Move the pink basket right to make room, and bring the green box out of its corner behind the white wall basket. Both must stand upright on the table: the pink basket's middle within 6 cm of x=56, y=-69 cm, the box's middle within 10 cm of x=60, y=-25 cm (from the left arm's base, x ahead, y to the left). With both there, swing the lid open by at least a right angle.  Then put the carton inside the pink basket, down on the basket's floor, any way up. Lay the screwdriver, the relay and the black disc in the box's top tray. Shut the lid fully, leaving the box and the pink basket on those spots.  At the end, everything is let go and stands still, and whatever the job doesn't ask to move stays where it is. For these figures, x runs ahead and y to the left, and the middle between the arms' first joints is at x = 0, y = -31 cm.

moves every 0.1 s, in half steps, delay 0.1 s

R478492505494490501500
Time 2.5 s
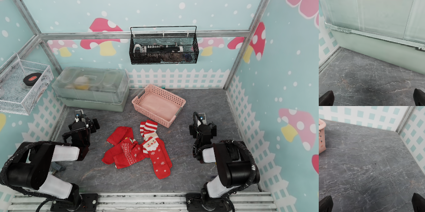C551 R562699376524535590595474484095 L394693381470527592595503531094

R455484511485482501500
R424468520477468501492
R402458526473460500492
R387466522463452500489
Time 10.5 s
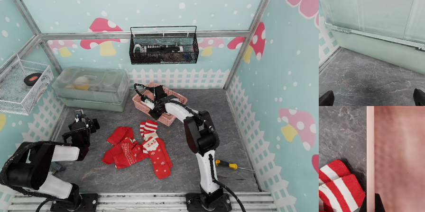C551 R496702397467587537560489580005 L394693381470527592595503531094

R656476536500534500496
R652478537502540500496
R641488539500554500495
R642498541498568500496
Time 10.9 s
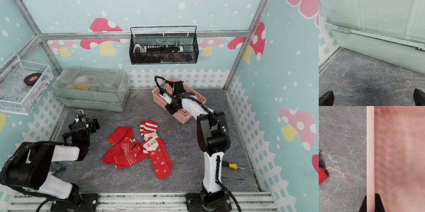C551 R524698404478586545579489561005 L394693381470527592595503531094

R647502549498580500495
R651502551500586500496
R648504555500584500496
R640514551498578498496
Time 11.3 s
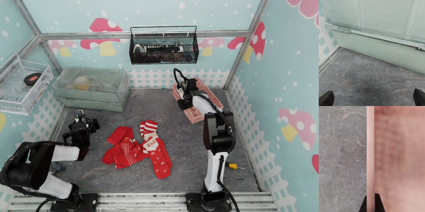C551 R543695411494585552595489529005 L394693381470527592595503531094

R605546533494560499496
R574572516490544498496
R542582505488526497496
R523580505493514496496
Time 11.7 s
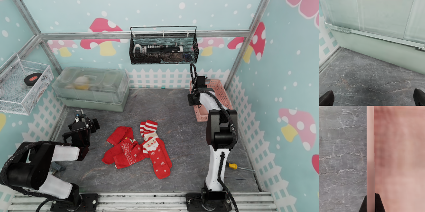C551 R556700415507586551599490503005 L394693381470527592595503531094

R514562503495508497496 L470506514502500500486
R512550501495506497496 L441510528504498501486
R512538503495504497496 L392516552508496502465
R512538503495504495496 L369508576514500503472
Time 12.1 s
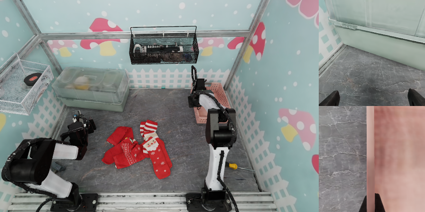C551 R556702416507585552600490502005 L384698383465530589593504535068

R510538500493504494538 L357494594521504505460
R511540498493504496538 L360488598525508506473
R508538493490502498526 L380486588523510507468
R502534490490500500500 L397488580521512507482
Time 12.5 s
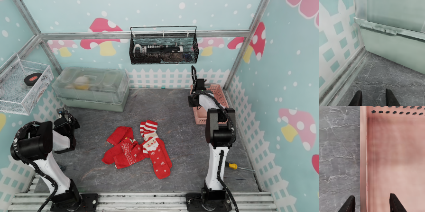C551 R558704417510585552599488501041 L357703395460525588591502541018

R495488487492500500500 L429486560515512505483
R493442486 L451488547513510505492
R490412488 L479488528509508504500
R488392487 L494490519505508503500
